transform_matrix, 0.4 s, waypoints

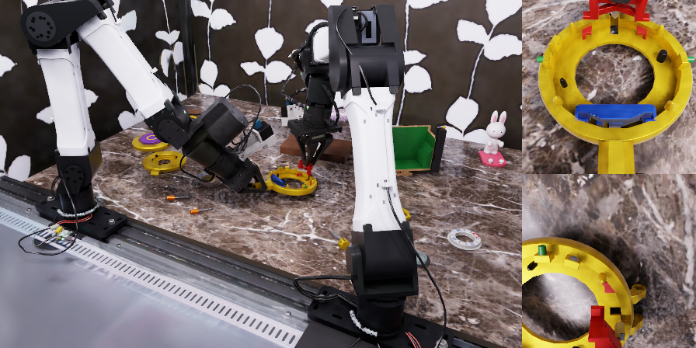R 339 -43 67, -3 12 -99, 86 -50 -9, 13. L 231 25 38, 62 -36 -69, -50 -87 1, 21. Camera -500 -400 527, 76 44 -48, 49 -87 -1
right matrix: 0.503 0.864 -0.028 0.339 0.859 -0.496 0.124 -0.043 0.094 -0.087 -0.992 0.067; gripper: 0.013
left matrix: 0.603 -0.497 0.624 0.231 -0.339 -0.868 -0.363 0.025 0.722 0.007 -0.692 0.038; gripper: 0.021

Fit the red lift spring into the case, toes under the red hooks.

right matrix: 0.497 0.867 -0.049 0.336 0.865 -0.489 0.113 -0.040 0.074 -0.099 -0.992 0.057; gripper: 0.000
left matrix: 0.602 -0.496 0.626 0.232 -0.340 -0.868 -0.361 0.025 0.722 0.005 -0.692 0.038; gripper: 0.007
